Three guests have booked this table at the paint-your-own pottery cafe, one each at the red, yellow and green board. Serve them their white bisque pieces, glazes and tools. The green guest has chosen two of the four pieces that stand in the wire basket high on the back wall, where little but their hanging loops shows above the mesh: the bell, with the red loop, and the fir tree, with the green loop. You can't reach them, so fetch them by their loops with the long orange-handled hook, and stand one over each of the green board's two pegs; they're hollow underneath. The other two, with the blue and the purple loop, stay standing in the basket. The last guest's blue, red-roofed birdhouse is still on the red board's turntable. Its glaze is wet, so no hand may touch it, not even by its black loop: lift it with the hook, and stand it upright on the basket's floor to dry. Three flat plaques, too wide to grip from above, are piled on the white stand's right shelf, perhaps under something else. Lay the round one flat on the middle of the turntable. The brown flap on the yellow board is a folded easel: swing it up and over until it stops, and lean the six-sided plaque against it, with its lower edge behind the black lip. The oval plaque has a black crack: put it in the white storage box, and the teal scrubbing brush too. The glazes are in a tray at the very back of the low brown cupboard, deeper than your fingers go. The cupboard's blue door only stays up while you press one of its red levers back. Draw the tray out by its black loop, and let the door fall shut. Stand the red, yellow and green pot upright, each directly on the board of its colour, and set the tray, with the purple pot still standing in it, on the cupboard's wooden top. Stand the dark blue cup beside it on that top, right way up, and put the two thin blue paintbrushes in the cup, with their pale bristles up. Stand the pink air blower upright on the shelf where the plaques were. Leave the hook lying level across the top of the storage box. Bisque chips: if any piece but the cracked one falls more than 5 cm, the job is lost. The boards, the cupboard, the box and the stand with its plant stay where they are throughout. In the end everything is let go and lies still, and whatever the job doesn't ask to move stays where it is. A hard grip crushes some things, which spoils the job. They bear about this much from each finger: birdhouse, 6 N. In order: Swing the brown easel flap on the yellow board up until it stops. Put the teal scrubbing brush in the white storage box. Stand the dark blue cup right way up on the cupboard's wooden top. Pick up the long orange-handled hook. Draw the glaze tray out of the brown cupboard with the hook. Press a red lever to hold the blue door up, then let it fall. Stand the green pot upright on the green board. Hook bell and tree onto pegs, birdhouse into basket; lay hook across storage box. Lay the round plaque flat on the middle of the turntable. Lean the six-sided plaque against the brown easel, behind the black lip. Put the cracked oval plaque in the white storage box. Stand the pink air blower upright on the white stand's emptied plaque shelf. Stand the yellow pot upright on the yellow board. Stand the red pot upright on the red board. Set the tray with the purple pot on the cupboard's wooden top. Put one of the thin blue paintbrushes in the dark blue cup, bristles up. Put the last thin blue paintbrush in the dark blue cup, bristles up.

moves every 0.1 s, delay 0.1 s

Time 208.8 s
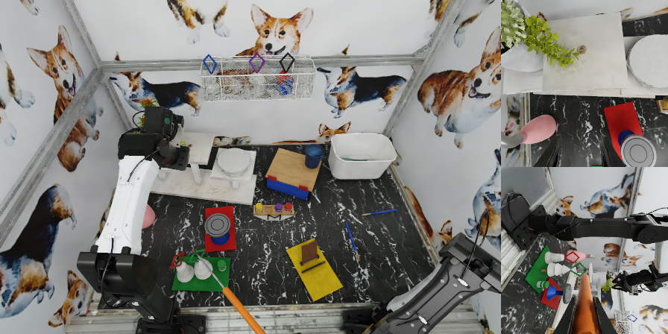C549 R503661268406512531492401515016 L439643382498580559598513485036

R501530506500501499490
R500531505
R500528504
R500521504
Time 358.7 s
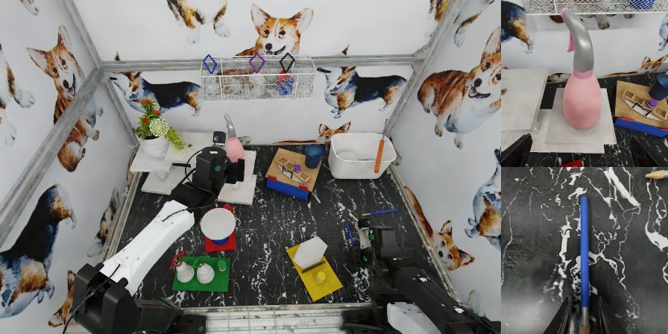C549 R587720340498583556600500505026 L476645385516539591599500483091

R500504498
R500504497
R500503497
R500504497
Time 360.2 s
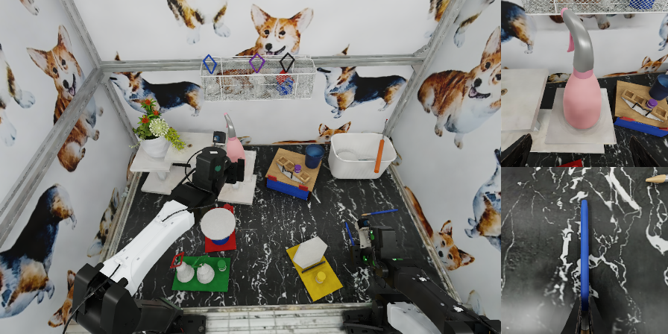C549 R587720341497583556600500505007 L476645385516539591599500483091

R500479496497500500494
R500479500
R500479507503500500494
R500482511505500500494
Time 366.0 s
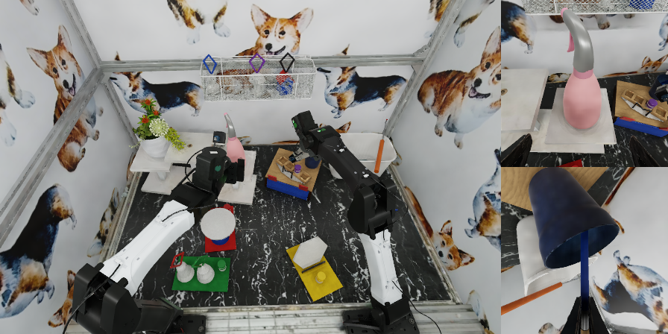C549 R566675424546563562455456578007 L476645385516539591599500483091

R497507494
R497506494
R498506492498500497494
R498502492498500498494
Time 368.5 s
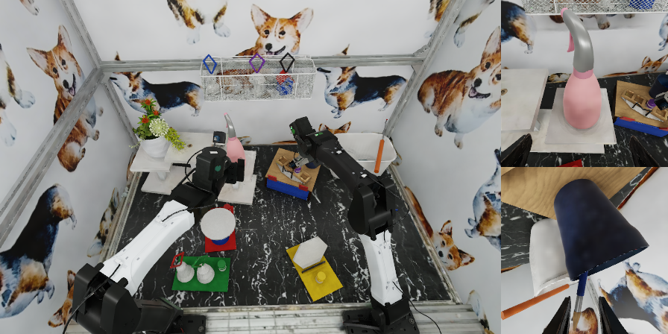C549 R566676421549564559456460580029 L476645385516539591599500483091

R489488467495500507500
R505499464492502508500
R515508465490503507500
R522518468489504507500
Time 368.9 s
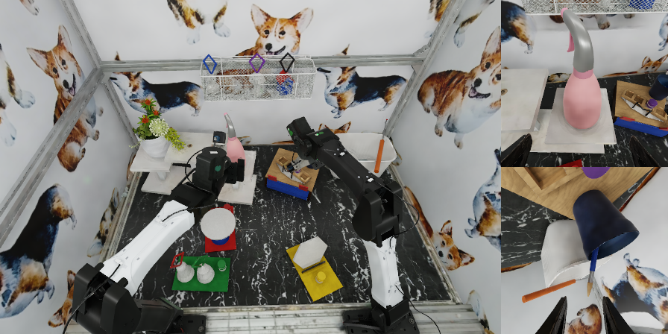C549 R565671409546569556458462582035 L476645385516539591599500483091

R525524474489504507500
R527528475489504507500
R527527478490504507494
R525525479491503507494
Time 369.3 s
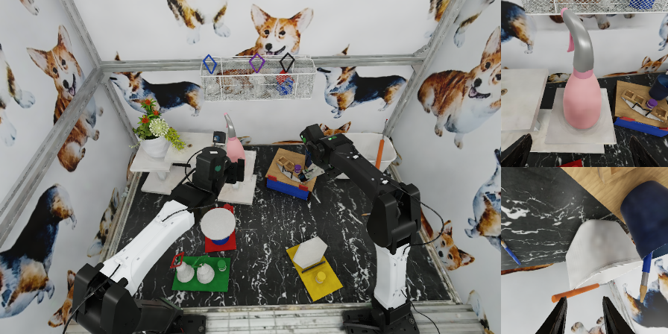C549 R575678400547576545464470588034 L476645385516539591599500483091

R524524480492503507500
R515518487494501506500
R515519488494501505500
R517522487493500505500
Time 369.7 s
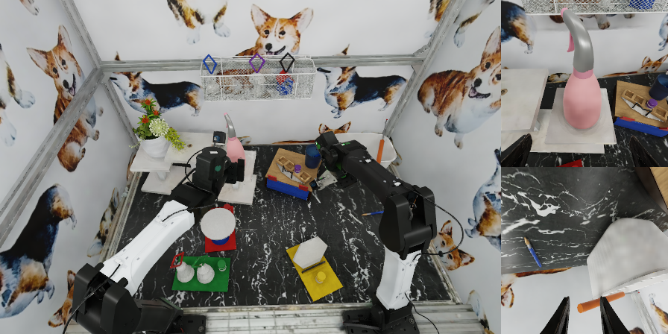C549 R585684393546581536472475593030 L476645385516539591599500483091

R523527481491501505500
R518521486492501505500
R517520488493501505500
R518522487493501505500
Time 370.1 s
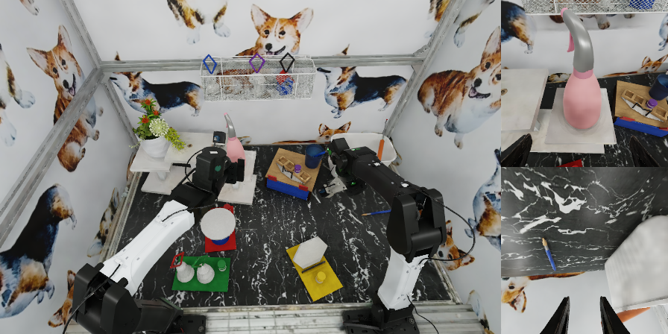C549 R593690387546585527477481596030 L476645385516539591599500483091

R521527482491501505500
R523528482491501505500
R519525486492501505500
R512521490493500505500
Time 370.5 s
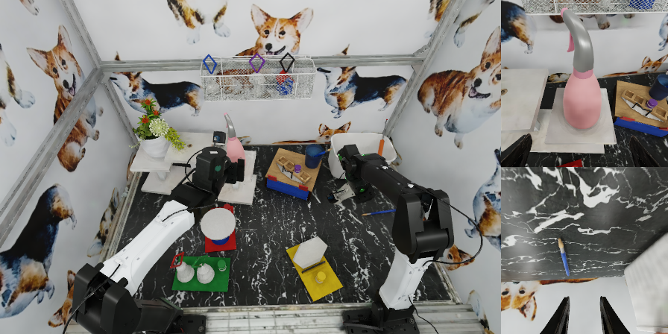C549 R601697381545587519482488598030 L476645385516539591599500483091

R508518494494499504500
R505518495495499504500
R504520495494499504500
R504519495494499504500
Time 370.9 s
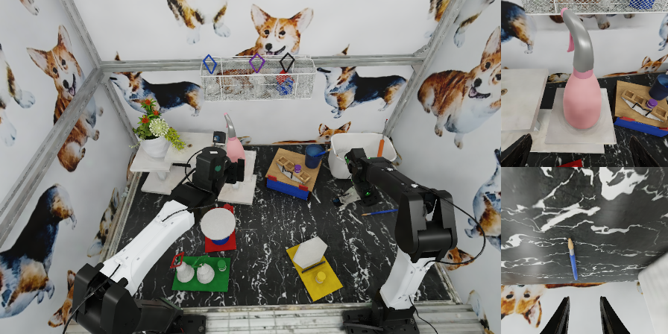C549 R605701379544589515485491598030 L476645385516539591599500483091

R503518496494499503500
R502519496493498503500
R502520495493498503500
R502521495493499503500
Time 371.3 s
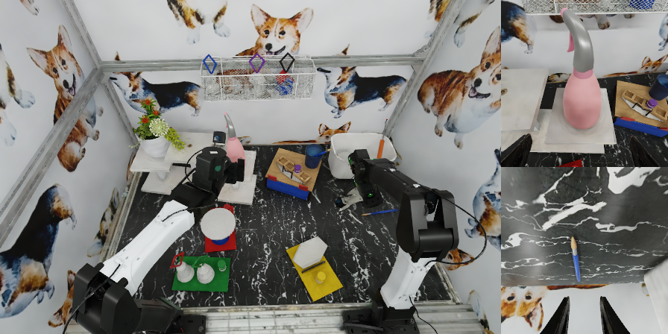C549 R607702378543589514486491599030 L476645385516539591599500483091

R502521495493499503500
R501520496493499503500
R499520496493498502500
R498519496493498502500
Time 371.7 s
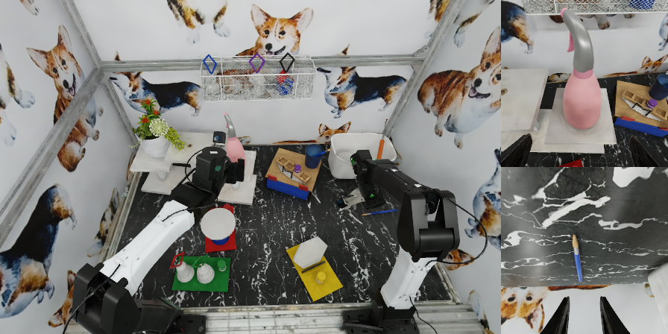C549 R609702378543589513488491599030 L476645385516539591599500483091

R497518496493498502500
R497518496493498502500
R497518496493498502500
R497514497494498502500
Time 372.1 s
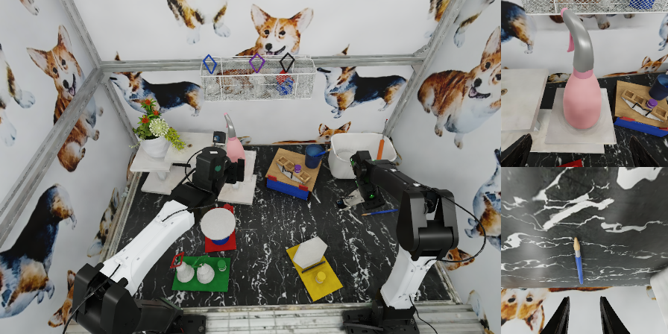C549 R609704378543590512487493599030 L476645385516539591599500483091

R498508498497498502500
R499502499
hold
hold
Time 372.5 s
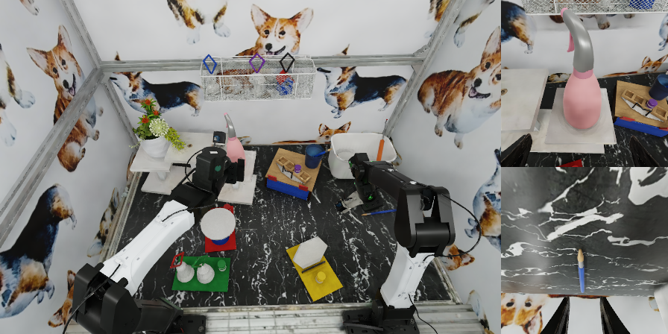C549 R608707377541591509485497599030 L476645385516539591599500483091

hold
hold
R502506501501501500500
R504512504503500500500
R507517503
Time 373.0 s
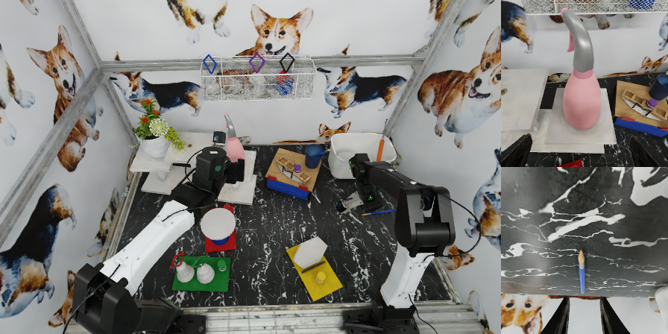C549 R609709377541591509486497599030 L476645385516539591599500483091

R508519503502500500500
R508518505
R507518507
R507517506
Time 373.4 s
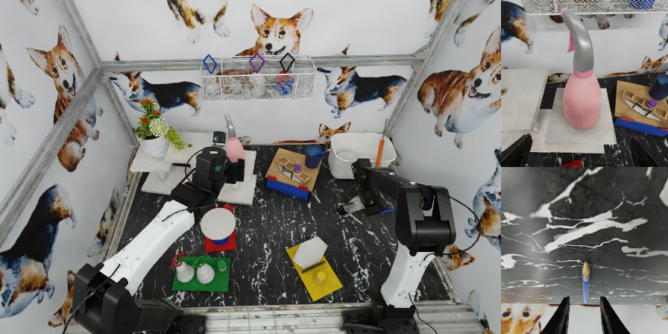C549 R611714376541591509486496599030 L476645385516539591599500483091

R506516505
R505513503500500500500
R504511502
R502507502
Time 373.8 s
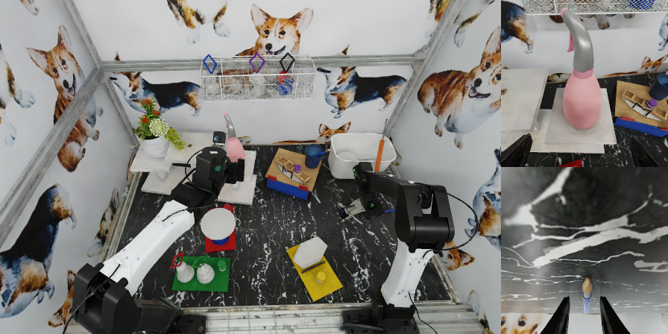C549 R613718376541591509486497599030 L476645385516539591599500483091

R501504502
R500503502
R500503502
R500502501
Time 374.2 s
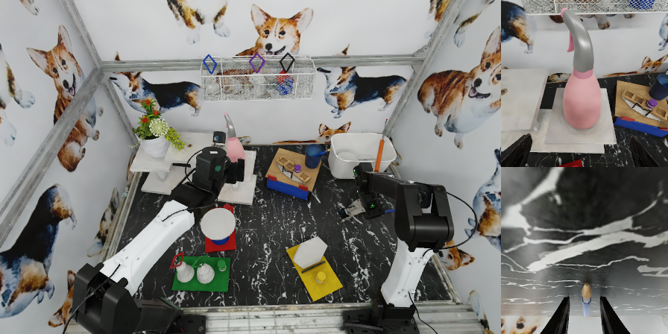C549 R613719376540591509486496599030 L476645385516539591599500483091

R500502501
R500502501
hold
R500502501499500499470
R500502501499500499470
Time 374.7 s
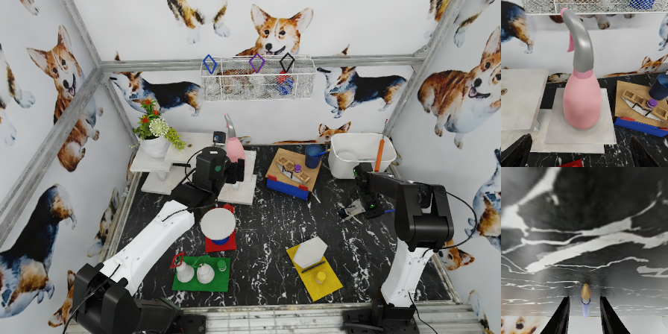C549 R614719376541591509486496599020 L476645385516539591599500483091

R499502501500500500489
R499502500500500501494
R499502500500500501494
R499502500500500501494
R499492499
R499483498499500501494
R499482499
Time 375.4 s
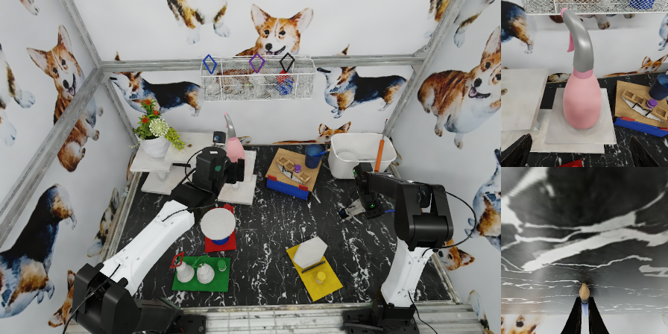C549 R614719376542591508486497599007 L476645385516539591599500483091

R499481500
R501483501
R501485500
R502485501
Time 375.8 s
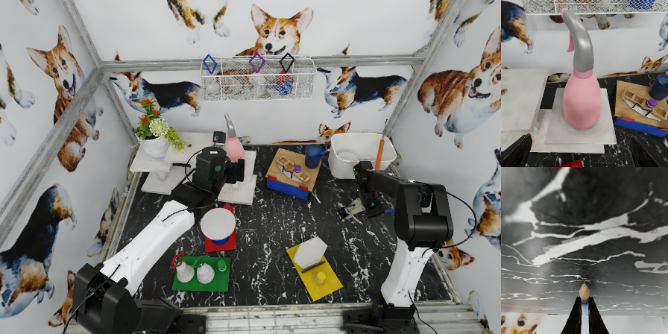C549 R613718376540592507486499599007 L476645385516539591599500483091

R502485502503500498494
R502485503503500498494
R502485503503501498494
R503485503503501498494
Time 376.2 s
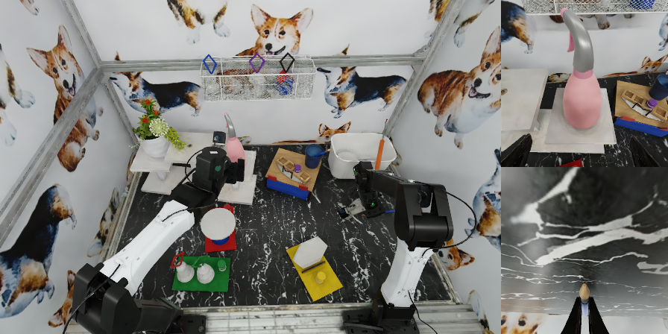C549 R613718376539592506486499599007 L476645385516539591599500483091

R503486503503501498494
R503489502503500498494
R502492502
R501497501
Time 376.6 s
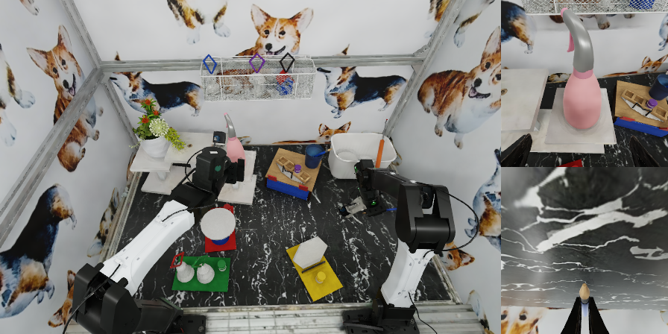C549 R613715376541591508486498599007 L476645385516539591599500483091

hold
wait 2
R492499499501502504494
R484496499501503508494
R473486503505506514494
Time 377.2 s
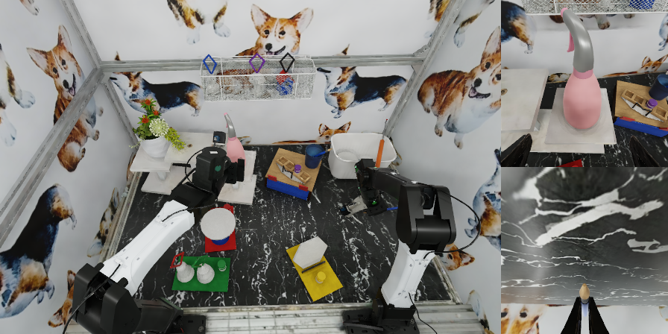C549 R614714376541591508487497599007 L476645385516539591599500483091

R463475509509507518494
R456466514513508521494
R453462515514509522494
R453463514513509524494
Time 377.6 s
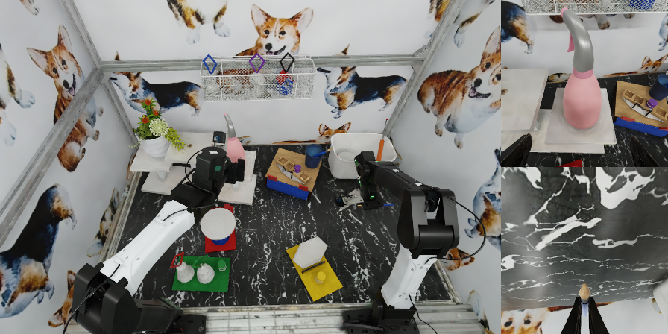C549 R604704381527595517496483598007 L476645385516539591599500483091

R452464514512509524494
R452464514512509525494
R451462515512509525494
R451459517513509526494
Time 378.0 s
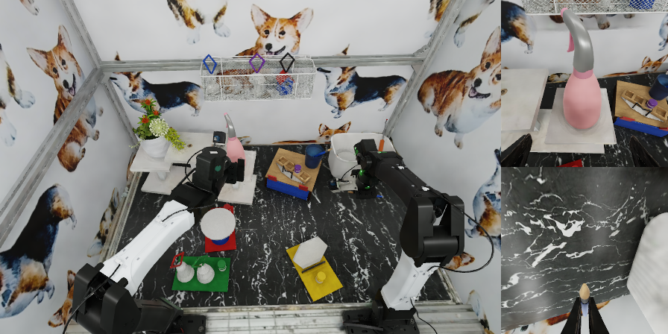C549 R594694385512595527507472596007 L476645385516539591599500483091

R451457520513509526494
R452456521514509527494
R452455522514509527494
R452454522514508528494
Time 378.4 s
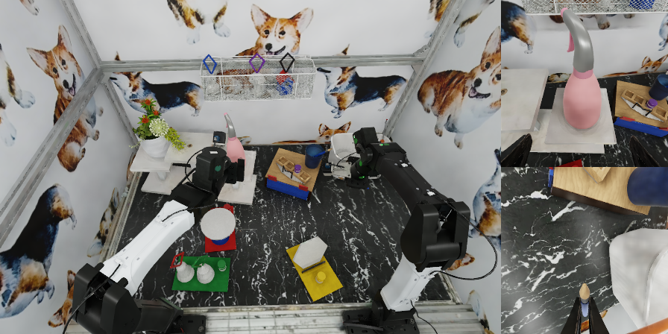C549 R582682390496592539522463590007 L476645385516539591599500483091

R452451525515508528494
R452449527515508528494
R453448528515507528494
R454449531515507529494
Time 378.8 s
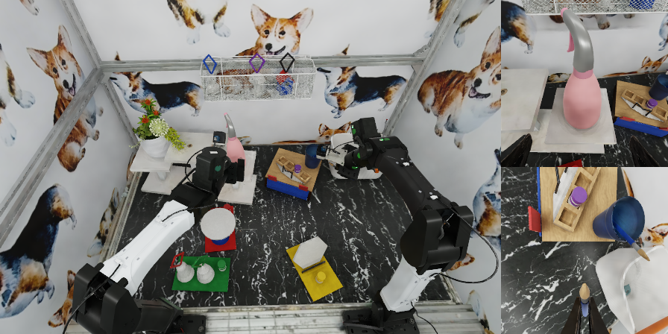C549 R569669397479583552541459581007 L476645385516539591599500483091

R455452532515507529494
R458454535515507529494
R459455537515506529494
R464459543515506530494
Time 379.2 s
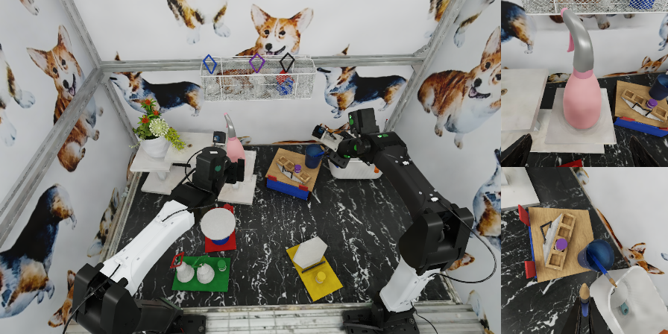C549 R560658403469571563555460573007 L476645385516539591599500483091

R468465548515506530494
R478487551513506529494
R487503551511506528494
R492507540508504521494
